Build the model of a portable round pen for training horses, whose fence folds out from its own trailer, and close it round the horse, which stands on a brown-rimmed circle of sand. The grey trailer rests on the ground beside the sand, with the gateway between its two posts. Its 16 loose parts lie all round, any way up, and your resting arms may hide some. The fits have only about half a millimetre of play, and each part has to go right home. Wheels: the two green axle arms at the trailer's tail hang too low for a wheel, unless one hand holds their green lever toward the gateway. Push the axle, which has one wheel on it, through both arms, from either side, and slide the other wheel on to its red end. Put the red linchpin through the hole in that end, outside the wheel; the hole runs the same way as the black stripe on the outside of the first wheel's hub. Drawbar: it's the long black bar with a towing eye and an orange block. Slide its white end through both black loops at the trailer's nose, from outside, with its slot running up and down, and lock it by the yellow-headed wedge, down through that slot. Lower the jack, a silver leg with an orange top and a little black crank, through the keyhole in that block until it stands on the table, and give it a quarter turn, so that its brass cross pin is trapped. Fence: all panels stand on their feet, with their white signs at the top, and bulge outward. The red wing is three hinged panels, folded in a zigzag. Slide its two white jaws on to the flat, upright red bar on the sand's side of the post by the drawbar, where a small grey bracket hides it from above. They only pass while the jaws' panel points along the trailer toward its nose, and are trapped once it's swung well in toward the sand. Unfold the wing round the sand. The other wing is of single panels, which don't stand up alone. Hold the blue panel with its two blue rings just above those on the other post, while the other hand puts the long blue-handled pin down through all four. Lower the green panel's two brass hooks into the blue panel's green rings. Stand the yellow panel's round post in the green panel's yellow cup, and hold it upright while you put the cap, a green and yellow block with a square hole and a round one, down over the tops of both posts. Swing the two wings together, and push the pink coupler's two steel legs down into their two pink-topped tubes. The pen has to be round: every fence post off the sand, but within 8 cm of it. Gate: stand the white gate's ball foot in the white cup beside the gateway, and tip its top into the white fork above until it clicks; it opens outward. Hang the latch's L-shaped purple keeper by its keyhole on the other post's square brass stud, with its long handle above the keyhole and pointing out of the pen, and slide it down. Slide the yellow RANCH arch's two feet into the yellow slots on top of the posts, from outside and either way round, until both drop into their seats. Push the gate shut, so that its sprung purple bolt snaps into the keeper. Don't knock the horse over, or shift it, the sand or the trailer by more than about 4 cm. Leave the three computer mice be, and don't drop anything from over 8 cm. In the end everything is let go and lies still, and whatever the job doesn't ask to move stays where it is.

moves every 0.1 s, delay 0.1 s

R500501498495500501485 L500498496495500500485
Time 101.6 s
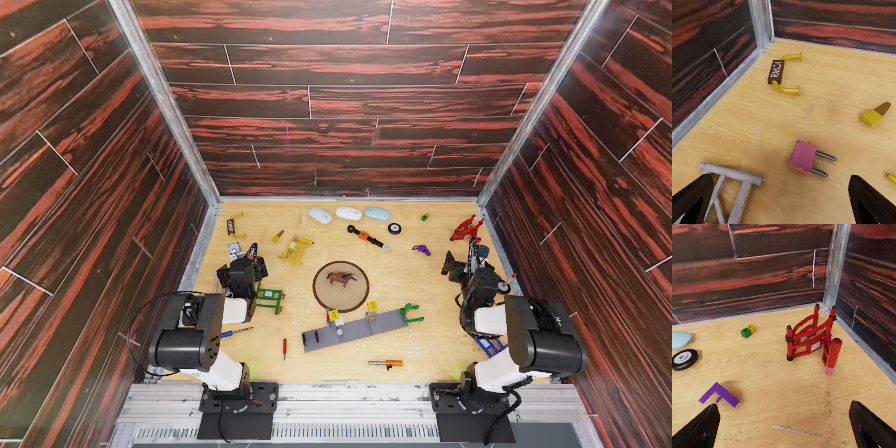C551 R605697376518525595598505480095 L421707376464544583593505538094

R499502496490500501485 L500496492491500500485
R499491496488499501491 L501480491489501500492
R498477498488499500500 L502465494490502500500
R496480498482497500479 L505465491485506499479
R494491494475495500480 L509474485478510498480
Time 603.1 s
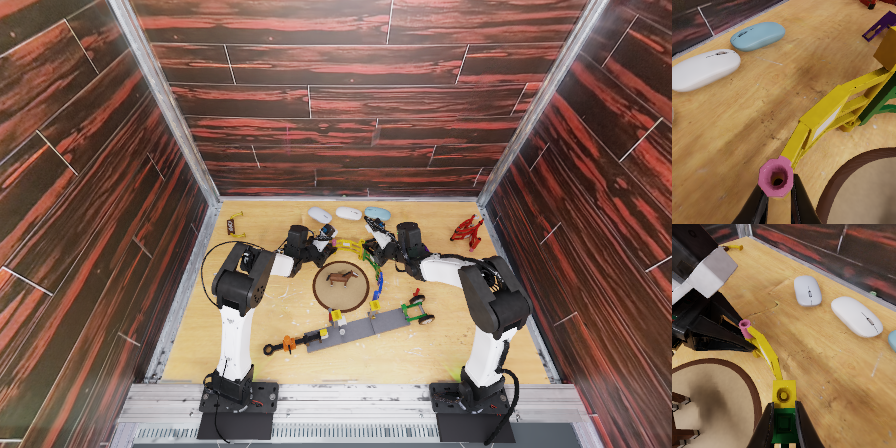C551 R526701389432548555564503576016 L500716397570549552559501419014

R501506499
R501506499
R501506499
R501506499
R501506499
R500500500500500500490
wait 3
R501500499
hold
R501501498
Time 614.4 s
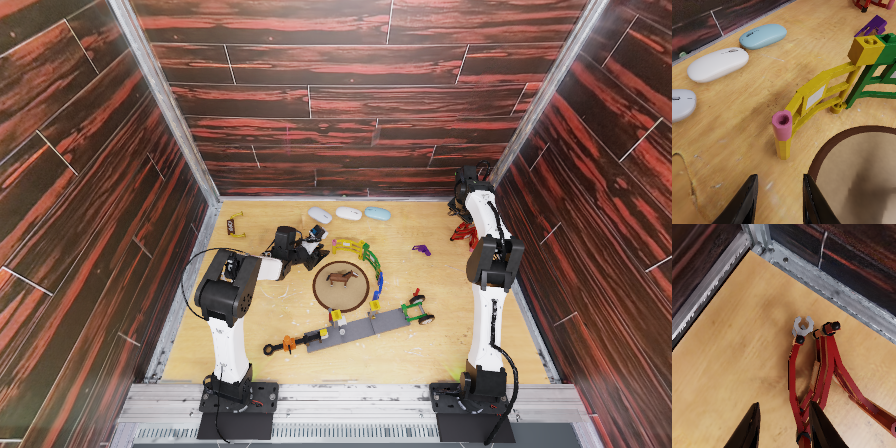C551 R621701421539586533559504419037 L492711391570550552560500420030

R503512497497501500500
R502509497
R500504499
hold
hold
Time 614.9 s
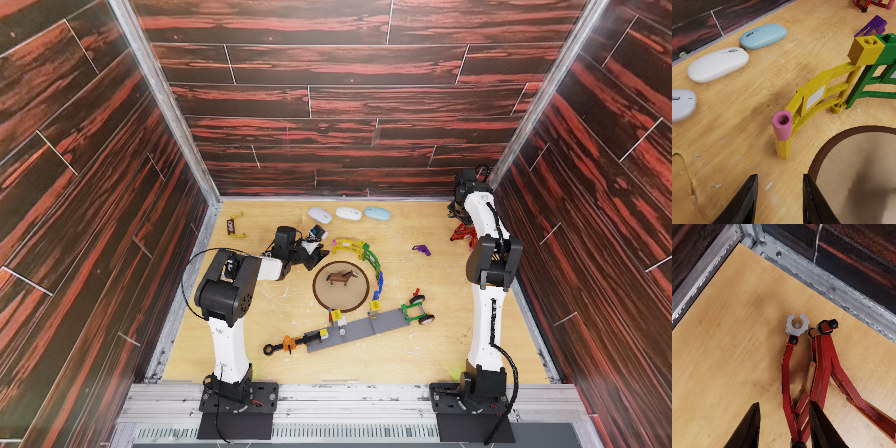C551 R622704420540587530558502418037 L492711391570550552560500420030

hold
R501503502500500500490
R503506504500500500490
R505509505500500499494
R506511506
R507508507
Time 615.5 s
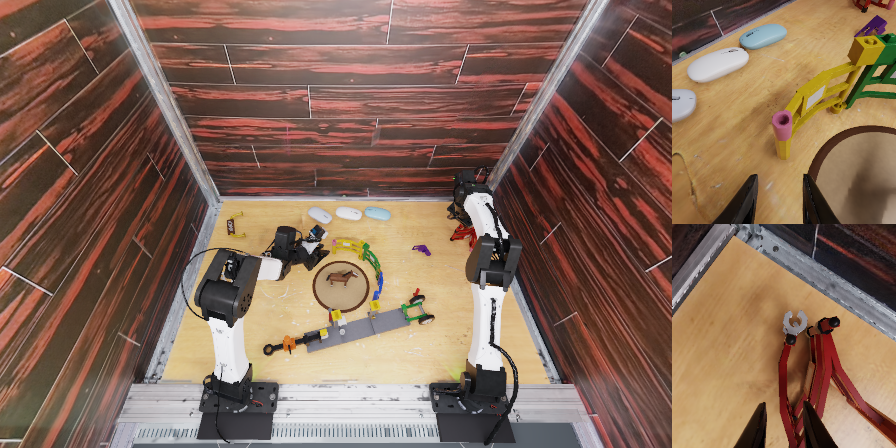C551 R622707420540587528557500418028 L492711391570550552560500420030

R506505509503499499500
R505503508503499500500
R504506508
R503509507
R502509507
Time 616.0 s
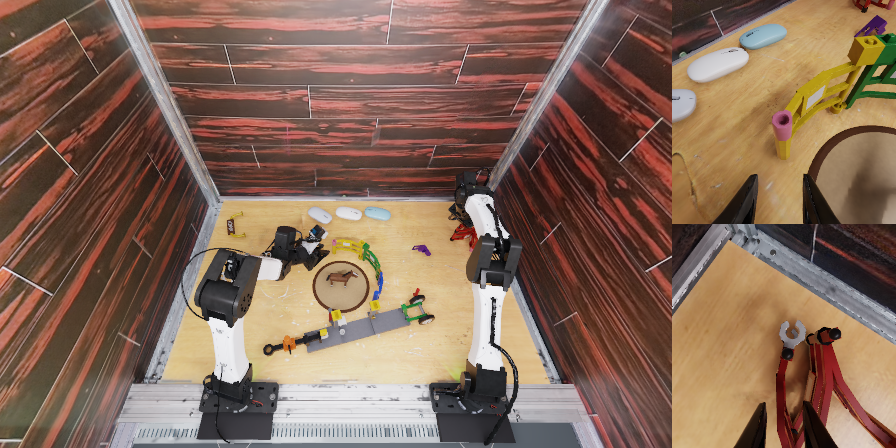C551 R624709421541587529556501417028 L492711391570550552560500420030

R502508507
R503507508
R502505507
R501504506
R500503505
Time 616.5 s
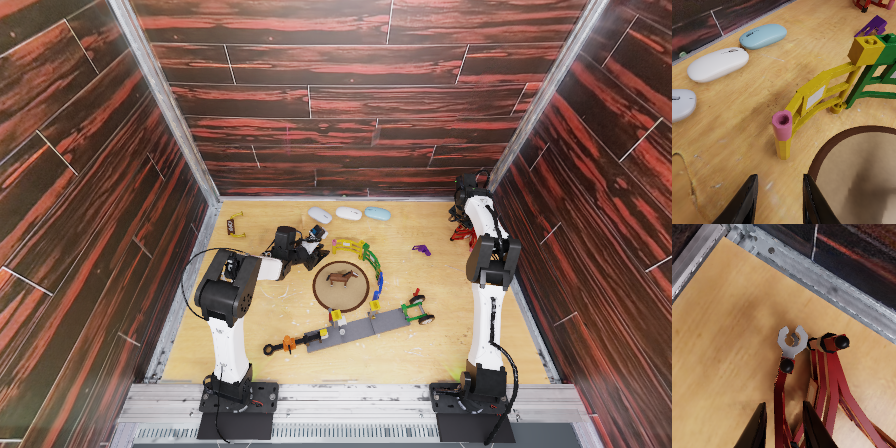C551 R625712422541587528556500417028 L492711391570550552560500420030

R499502505
R499502505
R499502504
R499502504
R499502503
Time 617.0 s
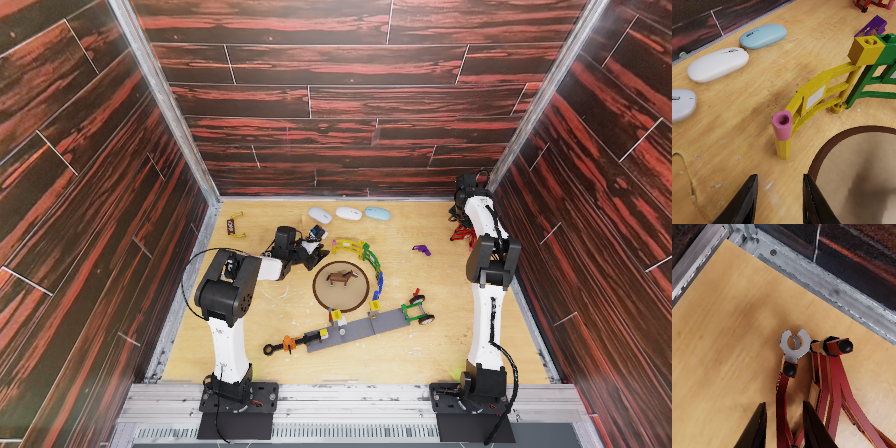C551 R626712422541586529557501418028 L492711391570550552560500420030

R498502502
R498500501
R499497501
R499497501
R499497501
